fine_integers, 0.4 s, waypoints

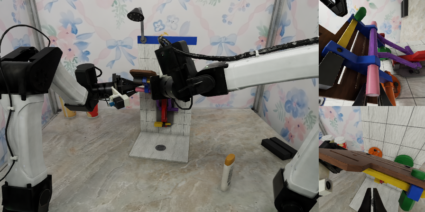R 286 -4 291, 93 23 -28, 24 -97 1, 3. L 394 78 253, 16 -99 6, 17 -3 -98, 14. Camera -317 18 484, 92 -2 -40, -2 -100 1
28641,-350,29093,-23839,-3076,-17993,344,39391,7814,25324,66,20079,-21017,1366

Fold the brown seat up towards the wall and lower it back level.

28776,-318,29515,-23633,-2834,-18144,265,39170,7746,26215,535,19810,-20845,1132
